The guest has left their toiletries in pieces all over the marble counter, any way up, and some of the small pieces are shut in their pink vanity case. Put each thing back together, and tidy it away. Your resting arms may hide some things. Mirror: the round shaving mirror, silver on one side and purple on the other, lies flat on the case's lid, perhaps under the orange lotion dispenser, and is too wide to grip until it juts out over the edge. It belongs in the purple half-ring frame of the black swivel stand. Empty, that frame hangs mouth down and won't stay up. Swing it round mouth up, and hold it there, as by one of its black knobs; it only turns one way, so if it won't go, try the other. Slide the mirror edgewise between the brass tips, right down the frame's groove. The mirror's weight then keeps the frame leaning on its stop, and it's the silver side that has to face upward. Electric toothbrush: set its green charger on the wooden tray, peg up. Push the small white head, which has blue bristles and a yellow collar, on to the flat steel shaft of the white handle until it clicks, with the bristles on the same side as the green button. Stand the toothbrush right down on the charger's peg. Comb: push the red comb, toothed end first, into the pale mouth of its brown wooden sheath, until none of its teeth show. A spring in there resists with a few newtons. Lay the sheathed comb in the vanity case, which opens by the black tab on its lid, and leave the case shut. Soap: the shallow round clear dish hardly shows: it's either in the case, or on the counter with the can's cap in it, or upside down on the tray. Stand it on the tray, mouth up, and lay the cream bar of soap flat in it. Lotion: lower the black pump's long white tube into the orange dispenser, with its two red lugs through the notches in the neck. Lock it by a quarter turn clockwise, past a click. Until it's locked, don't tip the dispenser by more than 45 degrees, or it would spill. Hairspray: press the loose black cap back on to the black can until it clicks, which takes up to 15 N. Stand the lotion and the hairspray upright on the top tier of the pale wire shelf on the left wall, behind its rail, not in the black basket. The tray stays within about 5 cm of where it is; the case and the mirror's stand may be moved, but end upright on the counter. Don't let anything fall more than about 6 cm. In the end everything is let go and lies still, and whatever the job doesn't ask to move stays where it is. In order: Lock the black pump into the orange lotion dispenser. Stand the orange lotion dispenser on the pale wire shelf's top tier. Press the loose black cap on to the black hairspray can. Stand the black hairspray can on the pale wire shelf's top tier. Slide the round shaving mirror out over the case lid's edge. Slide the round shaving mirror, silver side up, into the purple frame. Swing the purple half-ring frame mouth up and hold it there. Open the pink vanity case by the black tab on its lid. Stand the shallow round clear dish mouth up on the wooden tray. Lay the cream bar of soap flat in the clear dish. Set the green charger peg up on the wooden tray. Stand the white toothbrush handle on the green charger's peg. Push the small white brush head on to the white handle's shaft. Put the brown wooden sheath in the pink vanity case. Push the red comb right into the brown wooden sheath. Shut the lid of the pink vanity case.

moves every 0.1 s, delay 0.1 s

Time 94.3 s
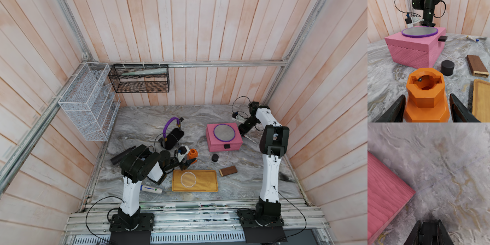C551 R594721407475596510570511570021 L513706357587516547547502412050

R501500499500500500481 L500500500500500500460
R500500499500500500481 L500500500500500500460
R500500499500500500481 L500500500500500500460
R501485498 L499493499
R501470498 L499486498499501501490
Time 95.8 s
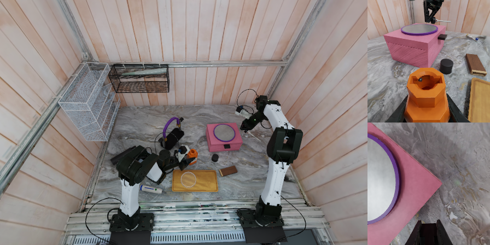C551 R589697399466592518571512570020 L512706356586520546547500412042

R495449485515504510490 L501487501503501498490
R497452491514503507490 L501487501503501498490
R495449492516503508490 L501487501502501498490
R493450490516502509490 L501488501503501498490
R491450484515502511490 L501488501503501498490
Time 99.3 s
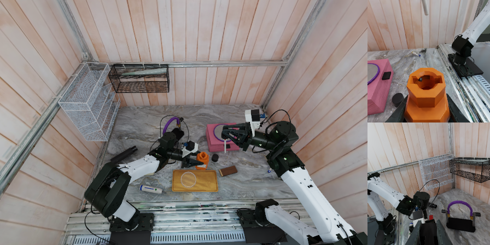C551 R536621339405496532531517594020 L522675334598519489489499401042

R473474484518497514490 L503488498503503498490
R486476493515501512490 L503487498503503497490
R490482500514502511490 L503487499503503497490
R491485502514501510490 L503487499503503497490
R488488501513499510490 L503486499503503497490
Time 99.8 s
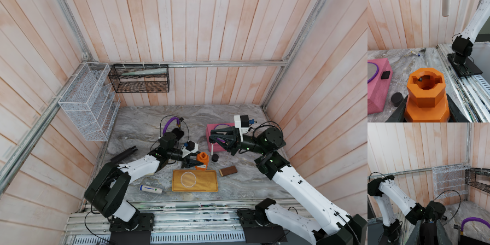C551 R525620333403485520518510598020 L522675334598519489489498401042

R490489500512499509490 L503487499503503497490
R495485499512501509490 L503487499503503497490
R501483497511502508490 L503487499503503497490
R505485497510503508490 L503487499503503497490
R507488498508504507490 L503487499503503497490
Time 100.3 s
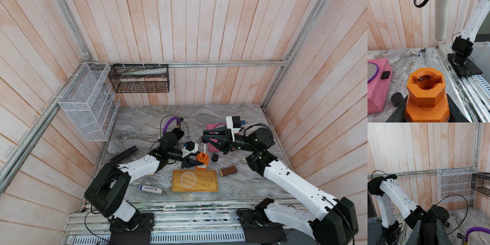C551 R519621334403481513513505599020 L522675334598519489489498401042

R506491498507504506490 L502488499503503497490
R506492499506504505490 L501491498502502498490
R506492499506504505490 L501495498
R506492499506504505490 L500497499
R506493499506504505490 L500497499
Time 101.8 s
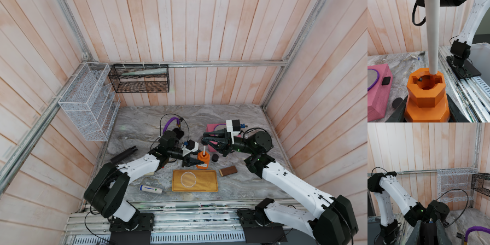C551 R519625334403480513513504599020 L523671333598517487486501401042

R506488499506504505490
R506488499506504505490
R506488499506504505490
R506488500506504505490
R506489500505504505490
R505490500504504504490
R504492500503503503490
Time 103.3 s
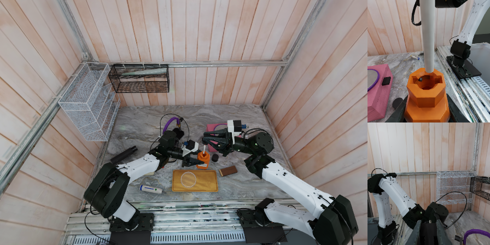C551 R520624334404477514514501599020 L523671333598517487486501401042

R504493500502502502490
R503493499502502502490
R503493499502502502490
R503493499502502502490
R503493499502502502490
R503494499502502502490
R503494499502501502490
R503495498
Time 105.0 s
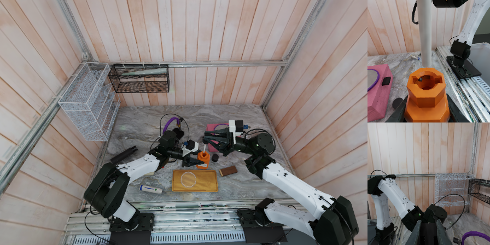C551 R520622333404475515515500599020 L523671333598517487486501401042

hold
hold
hold
R501505501
R502509501
R503512502
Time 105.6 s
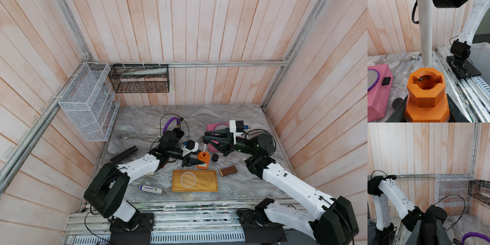C551 R520623333404475514515499599020 L523671333598517487486501401042

R503512502
R502507501
R501504501
hold
R500502502
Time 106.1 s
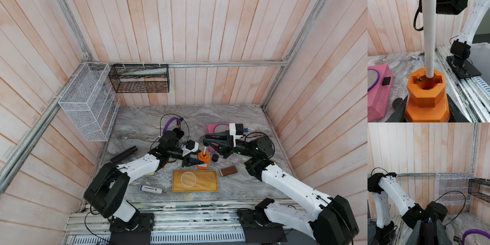C551 R521625333404474515515499599020 L523671333598517487486501401042

R500505502
R500507502
R500510502
R499510503
R499511503
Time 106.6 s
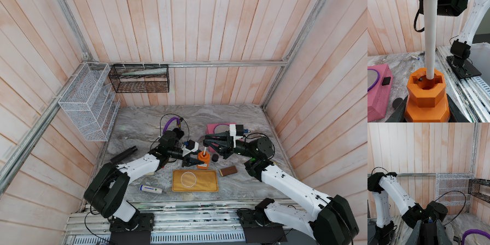C551 R521626333405474514515499599020 L523671333598517487486501401042

R499512503
R499510503
R499511503
R499511503
R499510503
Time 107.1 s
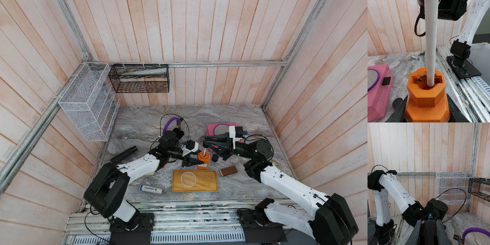C551 R521629332405474514515499599020 L523671333598517487486501401042

R499508504
R499505503
R499505503
R499505503
R499506504
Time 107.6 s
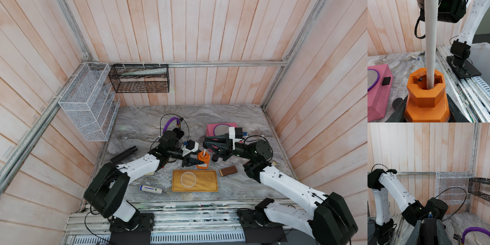C551 R521630332405473514515498599020 L523671333598517487486501401042

R499506504
R499506504
R499506504
R499506503
R499505503
R499503501
R499502500
R500502500
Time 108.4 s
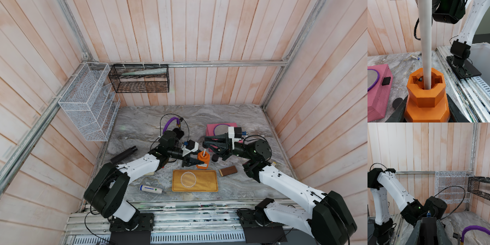C551 R521631333405474515516499599020 L523671333598517487486501401042

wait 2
R499502499
R499502499
R499502499
R499502499
R499502499
R499502499
R499512500
R499522500
R500530500
R501529500
R502522499504500501490
R502516498505500502490
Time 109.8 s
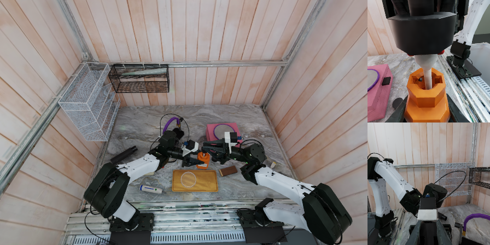C551 R520643334404478515515503599020 L523671333598517487486501401042

R502511497505500502490
R502503497505500503490
R502497497505500502490
R501494498505500502490
R501494498503500501490
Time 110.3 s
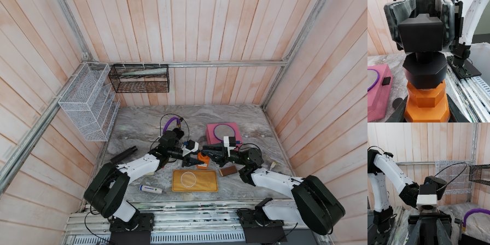C551 R521648334404477515515502599020 L523671333598517487486501401042

R501496499
R501497500
R501501499
R501504500
R500507500
R500509500
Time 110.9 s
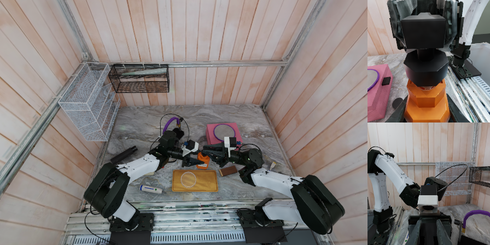C551 R521648334404476515515500599020 L523671333598517487486501401042

R500508499
R500505499
R500507499
R500508500
R500508500
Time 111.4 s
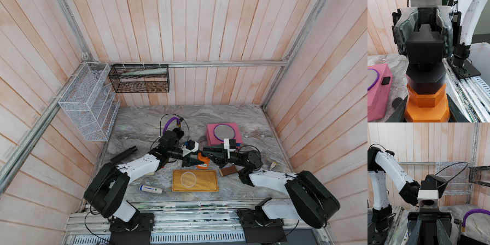C551 R521651334404474514515499599020 L523672333598517487486500401042

R499508500
R499508501
R499508501
R499508501
R499508501
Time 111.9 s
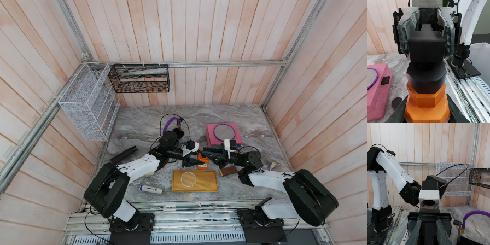C551 R521651333405473514515497599019 L523672333598517486486500401042

R499508501
R499508501
R499508501
R499507502
R499507502
R499507502
R499507502
R498507502
R498507502
R499507502
R499507502
R499507502497508499490 L500500501500492500490
R499506502496516499490 L501500501500484500490
R500506503496523499490 L499500501499477500490
R500500505498527499490 L499495503499472499490
R501499510499530499490 L499493509499469499490
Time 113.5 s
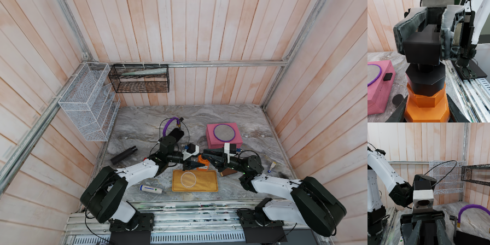C551 R521652332407474527528500596019 L523673331598518498497501400042

R501502513498531499490 L499496512498467499490
R501503513498523498490 L499498512497467499490
R501503511498515498490 L498498510497468499490
R501501507499508498490 L499496508499468498490
R500499503500504499490 L498494506500469498490
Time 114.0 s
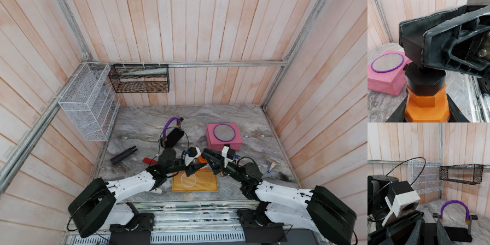C551 R522653334418475551553501585019 L524674333592520533533500406042

R499498501 L497493505500469497490
R498498500 L496493504500470497490
R497498499 L495494503500471497490
R497498499 L495493502500471497490
R497498499 L495494503500471497490
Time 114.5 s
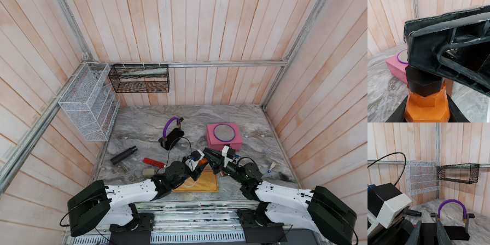C551 R522653334419475553555502584019 L524674334574520564565501424042

R498498500 L496493505500470497490
R499497502 L497492506500470498490
R499496501 L496492505500469498490
R499496501 L496492504500477498490
R498497500 L496492503501486498490
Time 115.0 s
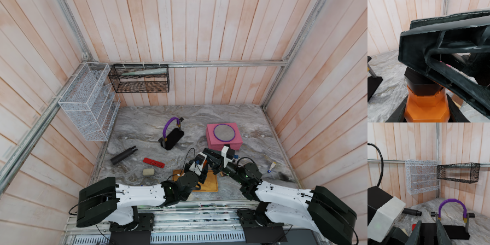C551 R522653334419476554555501584019 L523674334549520585586501450042

R498497500 L496492502501493498490
R498497500 L498492501501495498490
R498494500 L498492501501495498490
R498491500 L498492501501495498490
R498488500 L498492502501496499490
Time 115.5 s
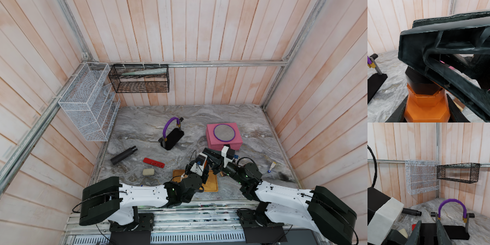C551 R522653334419476554555501584019 L523674334545520587589501454042

R498485500 L498492502501496499490
R498483500 L498492502501496499490
R498484500 L497493502501496499490
R498485500 L497494502501496499490
R499485500503500502490 L497494502501496499490
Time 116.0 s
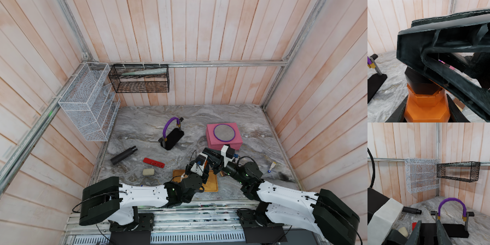C551 R522653334419478554555501584019 L524673334545519587589501454042

R499485500503500502490 L497494502501496499490
R499485500503500502490 L497494502501496499490
R499485500503500502490 L497494502501496499490
R499485500503500502490 L497494502501496499490
R499486500503500502490 L498495502500497499490
R500487500502501502490 L498496502
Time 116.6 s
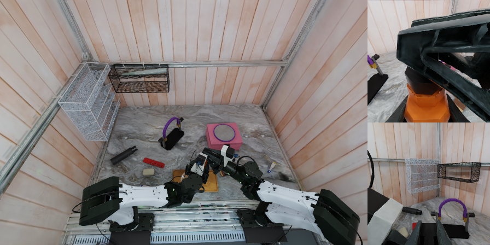C551 R521652334418478553554501584019 L523673334544519588590501455042

R500488500502501502490 L498497502
R500489500502501502490 L498497502
R500489500502501502490 L498498502
R500489500502501502490 L498498502
R500489500502501502490 L498498502
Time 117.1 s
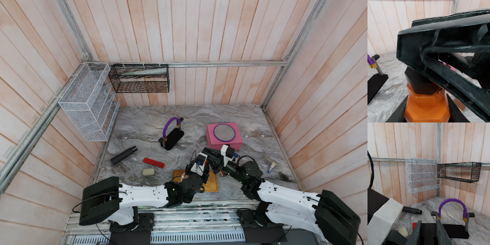C551 R521652334418479553554501584019 L523673334543518588590500456042

R500489500502501503490 L498498502
R500489500503501503490 L498498502
R500489500503501503490 L498498502
R500489500503501503490 L498498502
R500489500503501503490 L498498502
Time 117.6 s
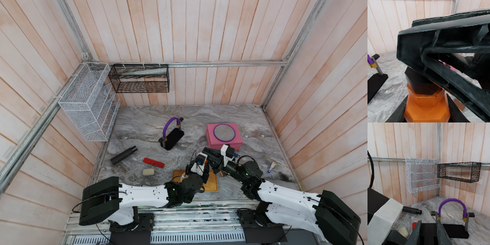C551 R521652334418479553554501584019 L523672334543519588590500456042

R500489500502501503490 L498498502
R500495500501500501490 L498498502
R500501500500500500490 L498499501
R500501499500500500514
R500501500500500500511
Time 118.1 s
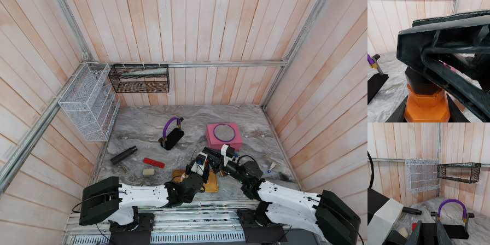C551 R521651334418478553555501584020 L523672334543519588590500456042

R500501500500500500509
R499501498
R498501497 L501502499
R498501497 L501502499
R511500490 L501502498
R524499482 L501502498
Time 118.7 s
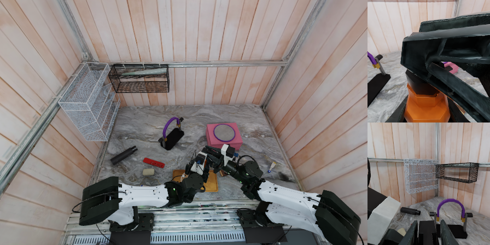C551 R522651335419479555556501583030 L523671334541518589591500458042

R524500482 L501502498
R527503484498499498500 L501502499
R526511487494499494500 L501502499
R520521495488500489500 L491492503500498502490
R512523500485500488500 L480483507500496504490
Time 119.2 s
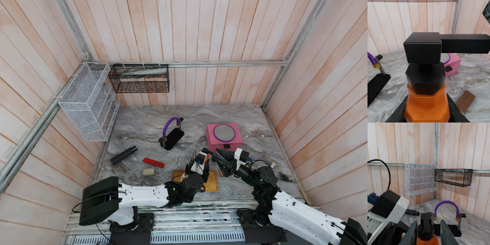C551 R534646329421475555557498582030 L523671334541518589591500458042

R502528508481500486500 L471474510500493506490
R499524508484500489500 L474482510500494506490
R501518507486501490500 L472489511499493509490
R503516508487502490500 L472496511498493513490
R505514510486503490500 L467493513498492515490
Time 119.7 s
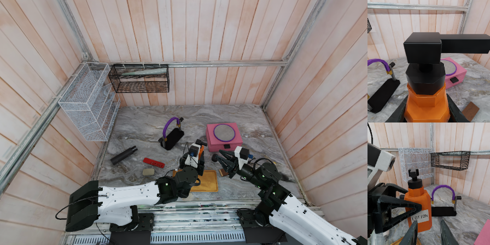C551 R536652331420496560560503580030 L515658338535516592594498465042

R504510507490502493500 L474494509499494512490
R504514507489502492507 L472492509499494512490
R504516507489502491507 L471493509498493513490
R506515510488503490500 L467489513498492514490
R504510507492502493500 L474493509498494512490
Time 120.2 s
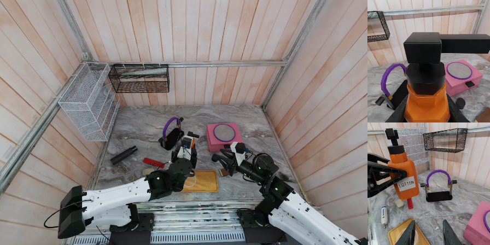C551 R538658335424515563564508576036 L505650342524517595597505475042

R505512507492502492500 L473493509498494512490
R505515507491503491500 L472494509498494513490
R507515510490504490500 L467490512498492514490
R505510507493503493500 L474494509498494511490
R507513508493503493511 L474492508498494511490
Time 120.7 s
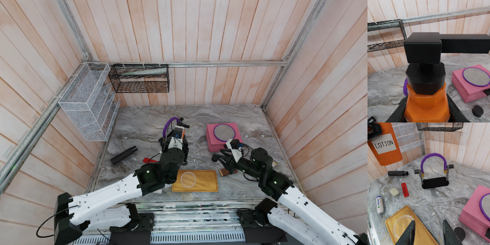C551 R539664338429533562568510573036 L493640347513517598598510485042

R508516509492504491511 L472493509498494512490
R508519512491505490507 L467489512498493512490
R506511509494504493500 L475494508498495510490
R507515509494504492500 L477492508498496510490
R508519511493504491500 L477493509498496511490
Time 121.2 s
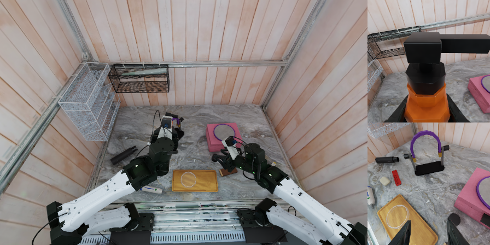C551 R541673341437550560572510568047 L482631351502516599599514496042

R509520513492505490500 L471490513498494511490
R507514511494504493500 L479495509497497509490
R507516510494504492508 L480493508497498509490
R507518511494504492508 L479492510497498509490
R508524514492505490500 L473489513498496509490
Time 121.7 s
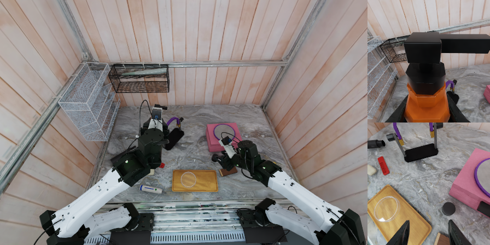C551 R543683345447564556577509563052 L470623354491514599598519506042

R507518510494504492500 L482495510497498508490
R508519511494504492500 L483495510497499508490
R508521512494504492500 L481494512497499508490
R509529515492505490500 L474490515498497507490
R507522510494504492500 L483495513497499506490
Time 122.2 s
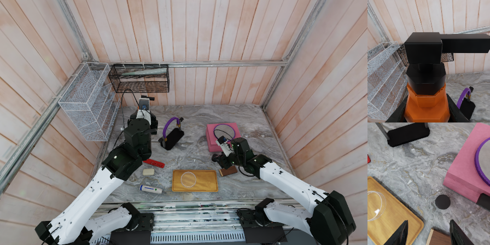C551 R545693348458576550581506559054 L458614358481511598596523516042

R506516509496504494500 L486496514497500506490
R505512509498503495500 L486498517496500507490
R505515510497503494500 L478495521496498507490
R504512508497503496500 L486499517496500506490
R503508509499503497500 L486498517497501505490
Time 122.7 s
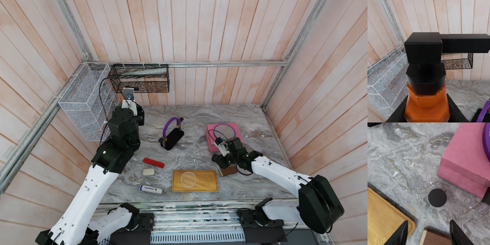C551 R547703351468584544583502555054 L445606361471507595593524527042

R503505509499503497500 L484497519497501504490
R503508509499503497500 L477493522498499504490
R502505508499502498500 L485498519497500503490
R502504506 L487498519498502503490
R501501507500502500500 L483497521498502502490
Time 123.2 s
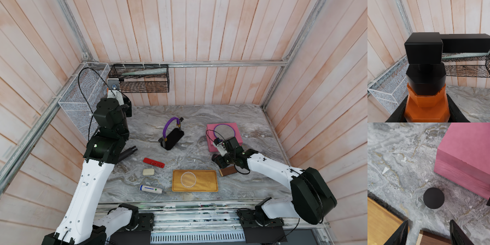C551 R548707352473587541584500554054 L433599364463504593590525535042

R501501507 L474493524499500502490
R501501507 L483498520
R501499506 L485498521498502501490
R500498506 L482497522499502500490
R500498505 L472492525500500499490
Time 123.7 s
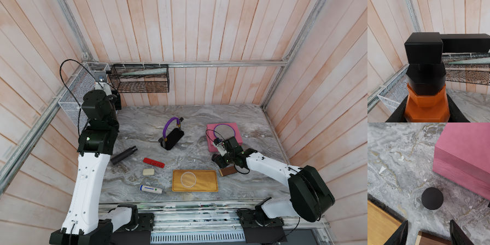C551 R549708352474588541584500554054 L422594368458502591588524541042

R500498505 L480499521
R500498505 L481500522499502497490
R500498505 L479500523500503496490
R500498505 L470496525502501494490
R500498504 L478501521501501495490
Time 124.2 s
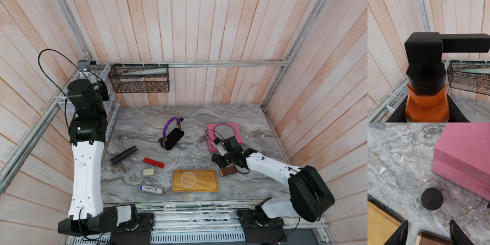C551 R549708353474587541585500553054 L409588373451500587585521548042

R500499503 L480504523500503494490
R500499502 L477503524500503493490
R500499502 L467500526502502491490
L475504522501502493490
L478510523500503491490
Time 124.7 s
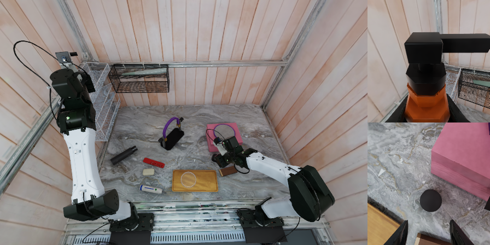C551 R549708353474587542585500553054 L396584377446499584583513554042

L480511523499504490490
L476508523500504490490
L475510521500503490490
L483513520498504491490
L492519517496505492490
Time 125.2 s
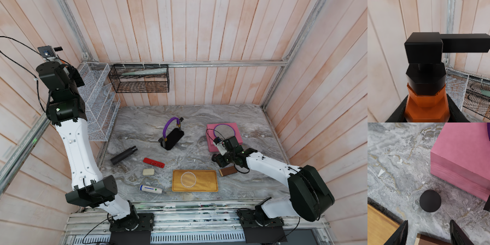C551 R549708354474587542585500553054 L385582381444501583583504556042

L498523514494505494490
L501526512493504495490
L500525511493504495490
L499524511493504495490
L499524511493503495490
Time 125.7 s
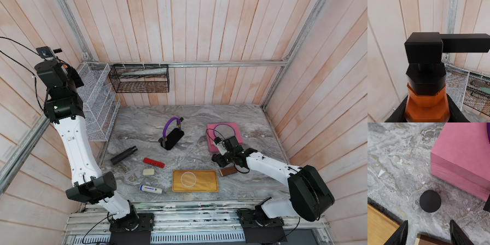C551 R549708354474587542585500553054 L384586382445508583584502555042

L499523510493503496490
L498520511495503496490
L498517511496503497490
L498514511497503498490
L498513511498503498490
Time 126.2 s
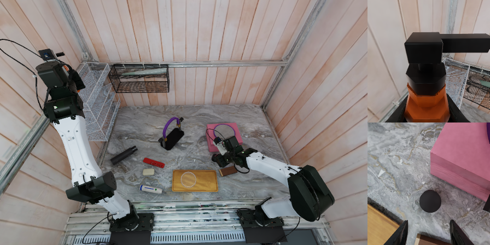C551 R549708354474587542585500553054 L385589382446513583584502555042

L498512512498503498490
L498512512498503498490
L498512511498503498490
L498512511498503498490
L498512511498503498490
L498512511498503498490
L498511511498503498490
L498511511499503498490
L498510510499503499490
L499508509
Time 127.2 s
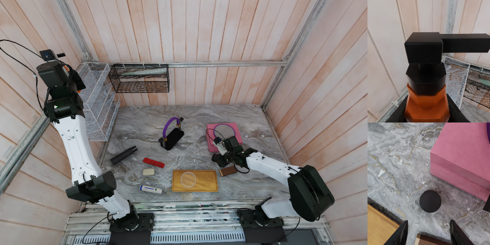C551 R549708354474587542585500553054 L384590382446515583584502554042

L499508508
L499508508
L499508508
L499508508
L498508508
L498507507
